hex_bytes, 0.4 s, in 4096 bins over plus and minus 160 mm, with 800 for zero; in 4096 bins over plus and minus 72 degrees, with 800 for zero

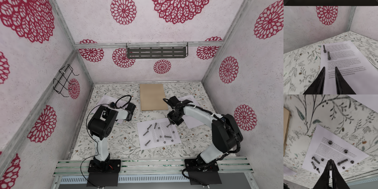R 210 808 392, -12 99 5, 62 11 -77, 7. L -255 806 490, -83 32 46, 50 5 86, 25. Camera 880, -1 77 63, 100 1 0

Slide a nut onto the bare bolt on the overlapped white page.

C558AF75386DB1979CFFF60B9522BA5807209AFBAC
